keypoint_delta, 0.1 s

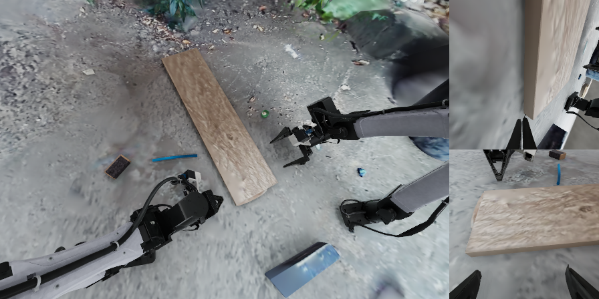R 236 584 208, -83 44 -34, -38 1 93, 88. L 31 596 52, 67 66 34, 58 -75 32, 0. Camera 632, 7 93 35, 100 -8 0

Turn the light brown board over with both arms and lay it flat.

R498513499502500495499500503 L502506501501501499501501499
